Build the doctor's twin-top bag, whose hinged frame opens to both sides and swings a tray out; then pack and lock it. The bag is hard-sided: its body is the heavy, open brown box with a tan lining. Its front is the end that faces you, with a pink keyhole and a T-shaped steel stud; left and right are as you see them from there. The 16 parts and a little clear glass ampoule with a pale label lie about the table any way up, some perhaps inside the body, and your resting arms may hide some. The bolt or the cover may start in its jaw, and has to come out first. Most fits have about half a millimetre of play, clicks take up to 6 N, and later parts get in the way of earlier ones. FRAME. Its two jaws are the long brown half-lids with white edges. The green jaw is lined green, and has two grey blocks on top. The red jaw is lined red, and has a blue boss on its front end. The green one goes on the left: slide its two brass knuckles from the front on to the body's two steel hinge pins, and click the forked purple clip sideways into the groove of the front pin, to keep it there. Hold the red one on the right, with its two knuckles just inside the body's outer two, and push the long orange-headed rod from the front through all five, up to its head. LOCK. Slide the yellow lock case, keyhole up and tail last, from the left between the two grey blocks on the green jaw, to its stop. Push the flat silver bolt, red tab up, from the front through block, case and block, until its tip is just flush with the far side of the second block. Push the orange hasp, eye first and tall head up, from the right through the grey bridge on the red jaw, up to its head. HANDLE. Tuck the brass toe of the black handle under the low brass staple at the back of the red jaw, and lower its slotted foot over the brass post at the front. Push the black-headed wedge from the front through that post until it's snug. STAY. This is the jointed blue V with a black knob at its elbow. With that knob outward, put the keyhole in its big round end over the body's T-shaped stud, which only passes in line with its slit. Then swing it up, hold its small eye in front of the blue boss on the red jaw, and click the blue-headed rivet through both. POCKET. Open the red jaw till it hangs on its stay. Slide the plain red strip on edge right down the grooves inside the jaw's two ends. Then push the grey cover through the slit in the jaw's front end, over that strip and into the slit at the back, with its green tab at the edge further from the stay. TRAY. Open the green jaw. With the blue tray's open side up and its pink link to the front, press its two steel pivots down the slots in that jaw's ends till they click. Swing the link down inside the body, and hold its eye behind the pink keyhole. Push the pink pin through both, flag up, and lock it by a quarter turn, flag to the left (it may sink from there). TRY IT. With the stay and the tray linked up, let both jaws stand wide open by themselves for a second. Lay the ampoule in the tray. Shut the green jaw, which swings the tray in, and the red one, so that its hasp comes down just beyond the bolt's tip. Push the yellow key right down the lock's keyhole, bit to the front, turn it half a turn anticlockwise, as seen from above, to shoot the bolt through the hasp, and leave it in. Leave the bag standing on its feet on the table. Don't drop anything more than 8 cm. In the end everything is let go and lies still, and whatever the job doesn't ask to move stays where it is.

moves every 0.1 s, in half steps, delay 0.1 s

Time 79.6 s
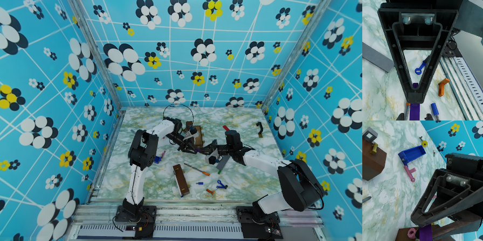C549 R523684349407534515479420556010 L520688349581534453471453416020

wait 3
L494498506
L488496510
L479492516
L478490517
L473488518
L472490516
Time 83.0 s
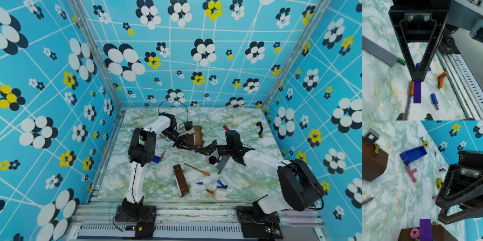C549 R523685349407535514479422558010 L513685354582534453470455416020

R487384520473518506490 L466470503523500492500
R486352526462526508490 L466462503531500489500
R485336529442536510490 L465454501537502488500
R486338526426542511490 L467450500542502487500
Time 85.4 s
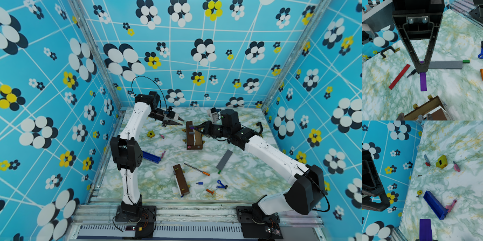C549 R516653365419542542554581523010 L502648370592537486469545416020

R497452507520504508490 L528484499503500491500
R498450504518504510490 L522474493506500491500
R498452504517504508490 L515472490506502491500
R499454503517504508490 L513468487506502491500
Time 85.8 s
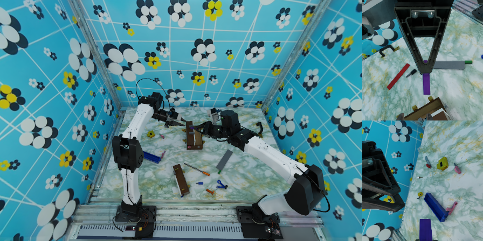C549 R516654365419540543553581524010 L504651372592537486470543415020

R498454501517504508490 L512466485506502491500
R498454501516504506490 L512466485508502490500
R498454501516504506490 L512466485508502490500
R498454501516504506490 L512466485506504491500
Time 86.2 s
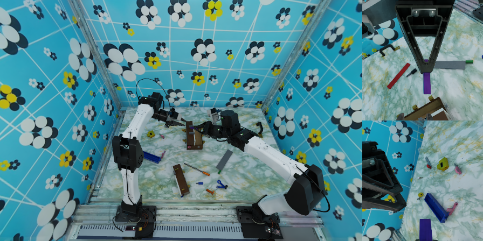C549 R516654365419540543553581524010 L504652372592537487470543415020

R498454501516504506490 L512464485506504491500
R499454503516504506490 L511464483506504491500
R498454501516504506490 L512468485506504491500
R499456503516504506490 L512468485506504491500
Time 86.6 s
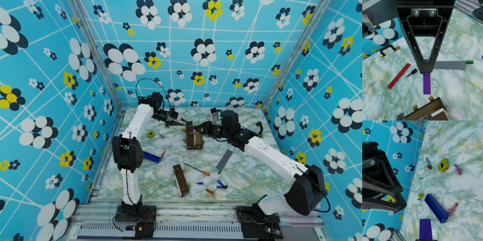C549 R516653365419539543553581525010 L504651372592537487470543415020

R499462503513504506490 L512468485506504491500
R499466503513502506490 L512468485506504491500
R499466503511502505490 L512468485506504491500
R501468502511502505490 L512468485506504491500
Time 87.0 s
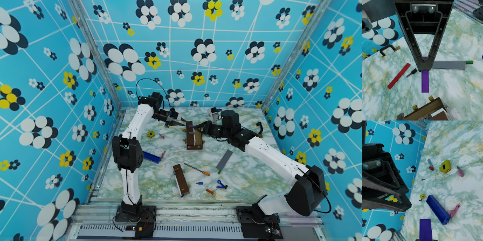C549 R516652365419538544552581526010 L504651372592536487470543415020

R501468502511504505490 L510470486507504493500
R501468502511504505490 L507474488507502493500
R501468502511504505490 L504480495507500496500
R501470502512502504490 L502488499
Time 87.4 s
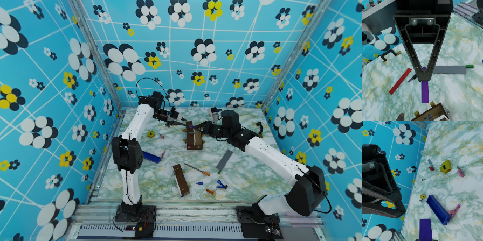C549 R516652365419538544552581526010 L505647370593534486470547417020

R499470503512502504490
R499470503512502504490
R501470502511502502490
R501472502511502502490
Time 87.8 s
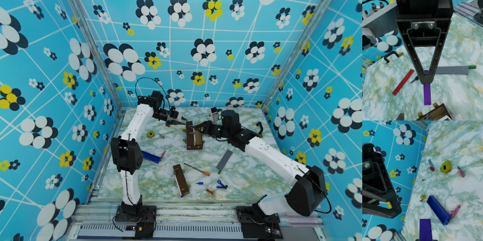C549 R516651365419538544552581526010 L506647370593534487471548417020

R501470502511502502490
R501472502511502502490
R501472502511504502490
R501470502511504502490
